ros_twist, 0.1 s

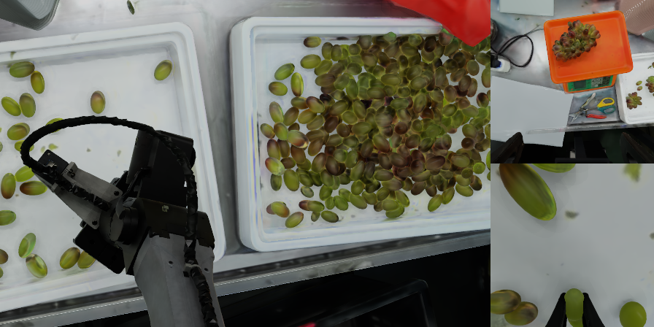R 281 -292 27, -1 0 -100, 76 -65 -1, 16. L 275 254 385, 47 -1 -88, 0 -100 2, 93. Camera 377 -51 1054, -4 -38 -92, -4 -92 39

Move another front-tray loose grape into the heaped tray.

right_twist: {linear: {x: -0.003, y: 0.000, z: 0.016}, angular: {x: 0.00, y: 0.00, z: 0.00}}
right_gripper: {position: 0.016}
left_twist: {linear: {x: 0.000, y: 0.000, z: 0.000}, angular: {x: 0.00, y: 0.00, z: 0.00}}
left_gripper: {position: 0.093}
